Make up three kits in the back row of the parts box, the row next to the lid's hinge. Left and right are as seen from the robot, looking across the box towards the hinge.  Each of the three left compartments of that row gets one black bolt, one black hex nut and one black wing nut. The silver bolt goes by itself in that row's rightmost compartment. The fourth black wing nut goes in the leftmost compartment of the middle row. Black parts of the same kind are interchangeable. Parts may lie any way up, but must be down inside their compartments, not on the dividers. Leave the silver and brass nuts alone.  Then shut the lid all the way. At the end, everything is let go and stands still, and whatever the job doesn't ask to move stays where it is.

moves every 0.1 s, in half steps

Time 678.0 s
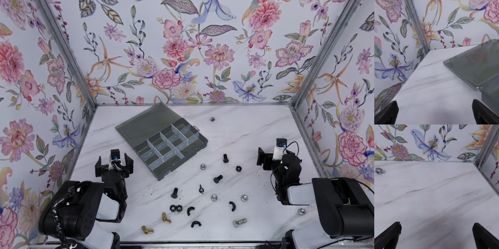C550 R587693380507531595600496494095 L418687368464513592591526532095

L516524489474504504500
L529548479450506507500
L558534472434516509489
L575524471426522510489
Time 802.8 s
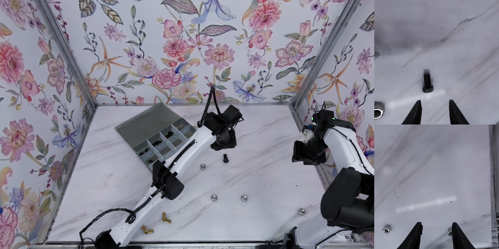C550 R607685357501599513597502475041 L537692382529592526596471495037

L471516471521498479500
L471516471521498479500
L472516471520498477500
L472516471518498478500
L472516471518498478500
L472516471518498478500
L472516469518498478500
L472516469518498478500
L472516471518498478500
L472516471518498478500
L472516469518498478500
L472516471518498478500
L472516469518498478500
L472516471518498478500
L472516471518498478500
L502494501500500500500
L500496500497500503500
L499502498495500506500
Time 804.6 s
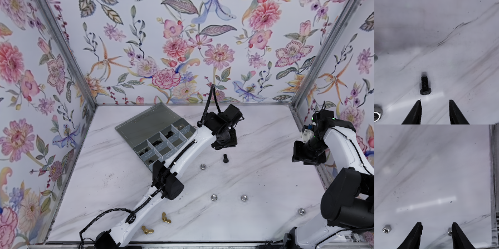C550 R607685357501599513597502475041 L538690384531590529595469494037

L491516490489500512500
L483542484484500515500
L477570480479498521500
L474584475478498523500
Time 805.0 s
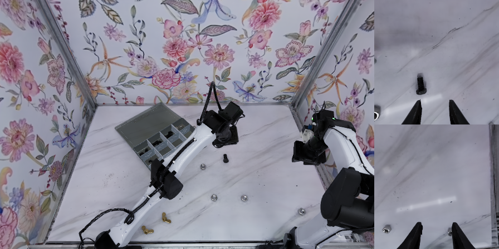C550 R607685357501599513597502475041 L539687384534589531594467493037

L471592473477498521500
L471596473479498519500
L471596473482498516500
L474570475492498507500
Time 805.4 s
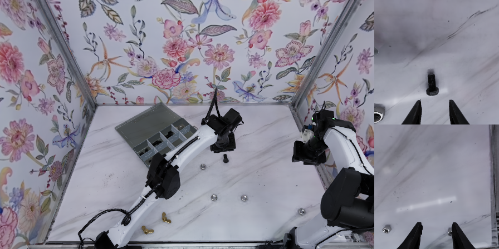C550 R607685357501599513597502475041 L536698382526594524597474496037

L491528490505498494500
L491518490
L485528486
L475544478492498507500
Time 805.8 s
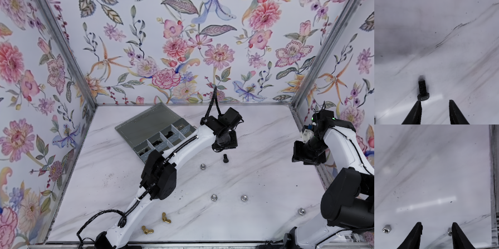C550 R607685357501599513597502475041 L539694384534589531594467493037

L466556470485498513500
L463556467484498515500
L463552467484498515500
L463554467484498515500
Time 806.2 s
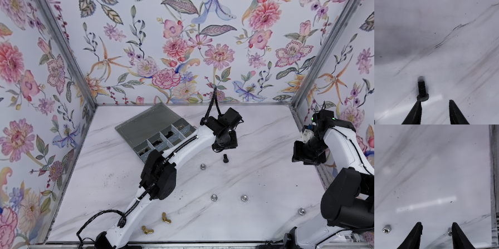C550 R607685357501599513597502475041 L539694384534589531594467493037

L466556469486498515500
L469562472486498515500
L474564476486498515500
L480556483489500512500
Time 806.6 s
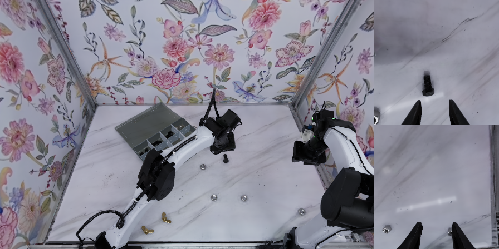C550 R607685357501599513597502475041 L537695382532590529595469495037

L486542488492500509500
L489534491493500506500
L495518497
L500508500
